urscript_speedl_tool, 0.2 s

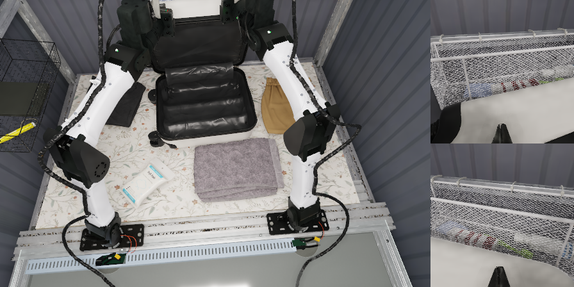R 28 428 747, -41 8 91, 91 0 41, 0. L -150 436 698, 18 9 98, 98 0 -18, 0. Camera 878, -1 86 50, 100 1 0

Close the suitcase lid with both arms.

speedl(in_tool([-0.031, 0.013, 0.050, 0.00, -0.04, 0.00]), a=5) # right
rq_move(255) # right
speedl(in_tool([-0.002, -0.033, 0.099, -0.02, -0.06, -0.03]), a=5) # left
rq_move(255) # left
